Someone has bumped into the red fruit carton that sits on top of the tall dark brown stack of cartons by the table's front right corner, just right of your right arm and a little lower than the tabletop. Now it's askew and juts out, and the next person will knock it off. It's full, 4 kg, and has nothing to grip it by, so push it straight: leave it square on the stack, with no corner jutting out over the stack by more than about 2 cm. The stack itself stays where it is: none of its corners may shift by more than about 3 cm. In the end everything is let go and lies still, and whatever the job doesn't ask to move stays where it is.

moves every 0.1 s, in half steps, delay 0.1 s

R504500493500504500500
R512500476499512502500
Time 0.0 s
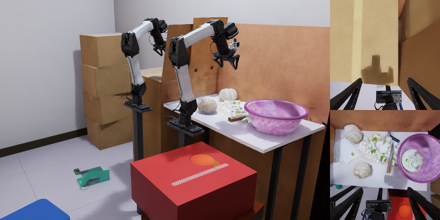C519 R593580649537588528562499421095 L508580756537588528563498422094

R525502448500526503500
R536504416499542504500
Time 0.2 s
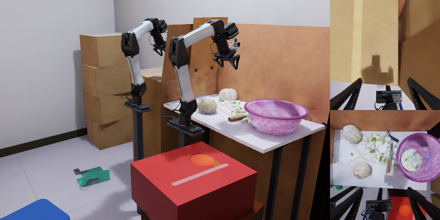C519 R595580645539589526557499418095 L508580756537588528563498422094

R538504388498556506500
R533504369498566509500
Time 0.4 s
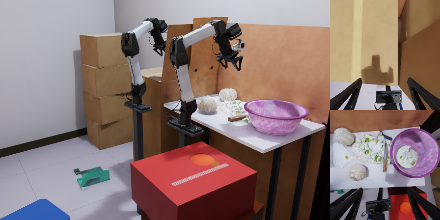C519 R599581637541589520545500411095 L508580756537588528563498422094

R523504353498572509500
R509500341499576507500
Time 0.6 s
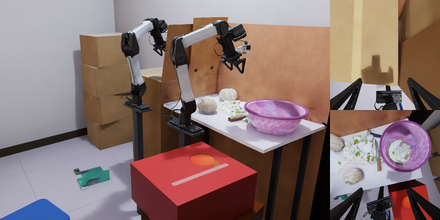C519 R601582625542590512526500404095 L508580756537588528563498422094

R493500339499578507500
R476498343501576508500
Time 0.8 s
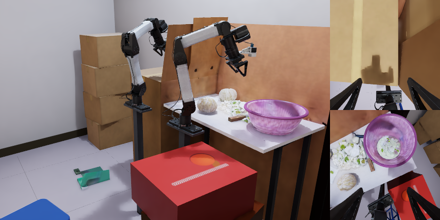C519 R602583611541591502504500400095 L508580756537588528563498422094

R466498355502572507500
R455498372502566507500
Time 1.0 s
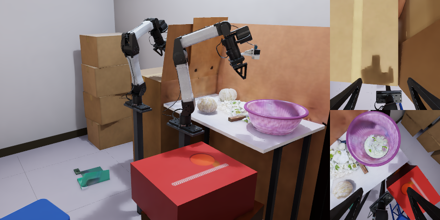C519 R600583597539592494483501402095 L508580756537588528563498422094

R453498397502556507500
R458496422502544504500
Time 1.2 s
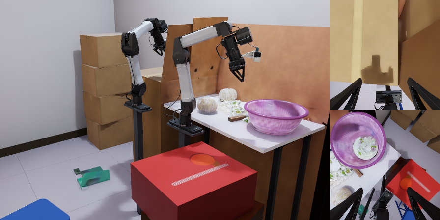C519 R596583588536592488466501406095 L508580756537588528563498422094

R470496452500530503500
R482496478500516503500
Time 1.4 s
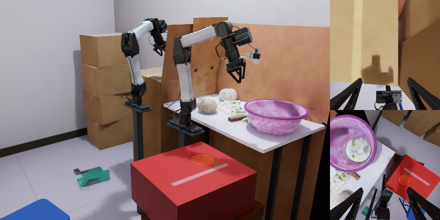C519 R593583582534593485457501410095 L508580756537588528563498422094

R491496492500506503500
R494494495
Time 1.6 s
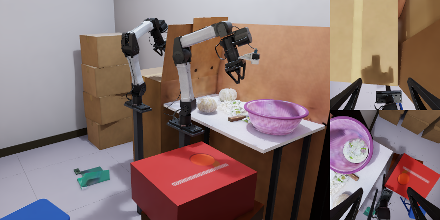C519 R593583582533593485456501410095 L508580756537588528563498422094

R495494496
R495494496
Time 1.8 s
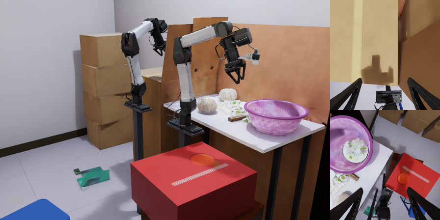C519 R593583582533593485455501411095 L508580756537588528563498422094

R494494498
R495494496
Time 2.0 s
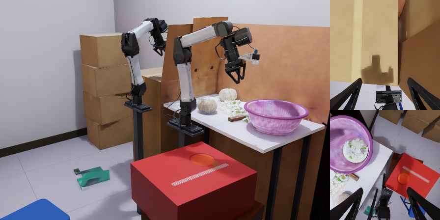C519 R592583582533593484455501411095 L508580756537588528563498422094

R497498497
hold
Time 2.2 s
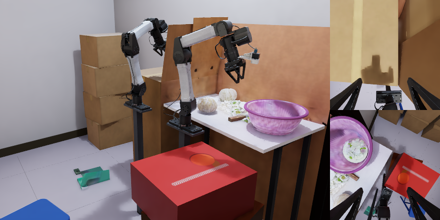C519 R592582581533593484455501411095 L508580756537588528563498422094

hold
hold
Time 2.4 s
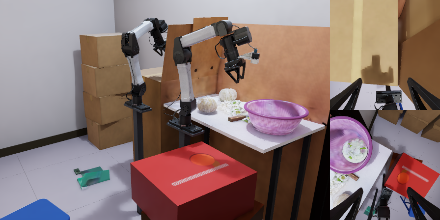C519 R592583581533593484454501411095 L508580756537588528563498422094

R504502493498502499500
R512506466494508501500
R524512424486514501500
R536520374476522504500
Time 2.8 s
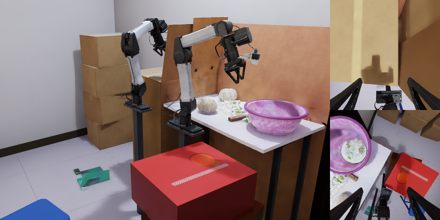C519 R592584578530594482451499413095 L508580756537588528563498422094

R540526326466528503500
R532530282456534506500
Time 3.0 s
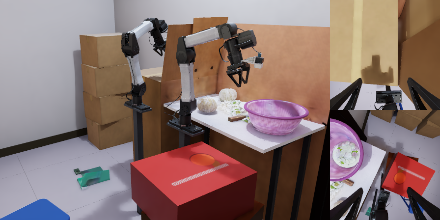C519 R594587566525594475444493417095 L508580756537588528563498422094

R512536246450538511500
R483544219445544517500
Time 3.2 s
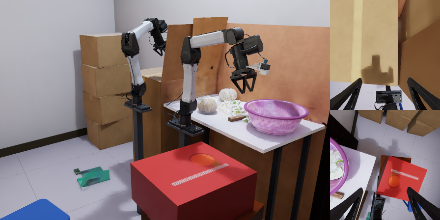C519 R595593548517592465435484426095 L508580756537588528563498422094

R485524295454528512500
R454530288452532517500
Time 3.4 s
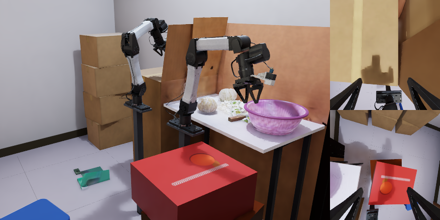C519 R591599528506589455428473437095 L508580756537588528563498422094

R415536269450540523500
R359564228448554532500
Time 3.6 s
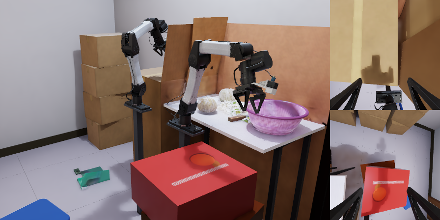C519 R587602514499585447425464445095 L508580756537588528563498422094

R381554296460542527500
R354560315460544532500
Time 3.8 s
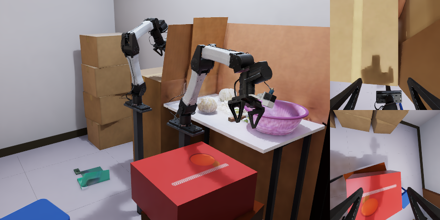C519 R571613493480580443420453462095 L508580756537588528563498422094

R329552328458546535500
R274574321457558542500
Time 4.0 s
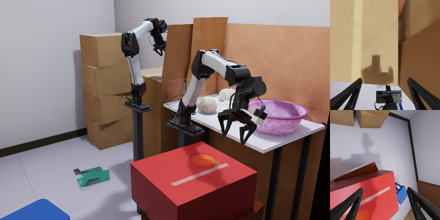C519 R562617483470574439421445472095 L508580756537588528563498422094

R313560372469546534500
R296566407474548538500
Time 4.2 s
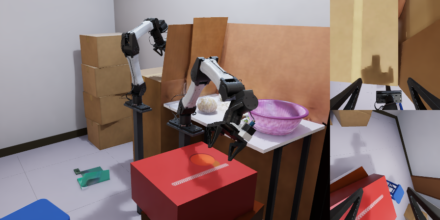C519 R539629471451567444424436489095 L508580756537588528563498422094

R299552430473548540500
R278566442472554544500
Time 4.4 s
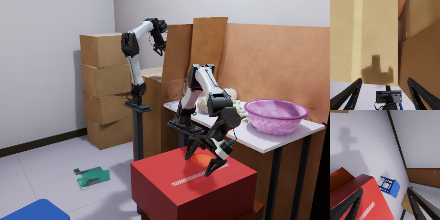C519 R526633466441560447429429500095 L508580756537588528563498422094

R257586474480558543500
R269582507485556540500
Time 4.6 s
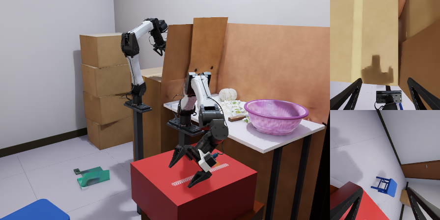C519 R506644463427552456437423512095 L508580756537588528563498422094

R319556519486548535500
R376522512483534530500
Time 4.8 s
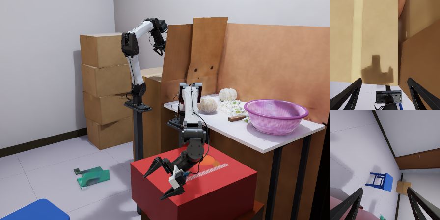C519 R486653468417546468446418520095 L508580756537588528563498422094

R433498502484522523500
R475484492484510516500
